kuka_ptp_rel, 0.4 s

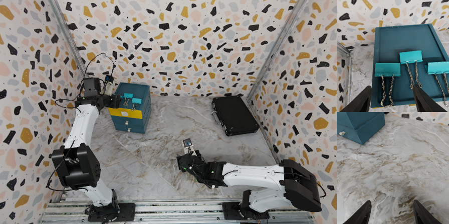R joints 67 79 40 -7 37 32, 227 -28 126, 78 27 -57, 33 -94 1, 61. L joints 8 94 89 -36 16 15, 467 331 270, 76 -17 -62, -22 -97 -1, 61. Camera -147 76 874, 66 -3 -75, -1 -100 3

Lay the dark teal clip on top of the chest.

R: GRIP(60.6)
L: PTP_REL {A1 0.67, A2 -6.48, A3 -5.12, A4 -1.79, A5 0.53, A6 0.72}
L: GRIP(61.3)
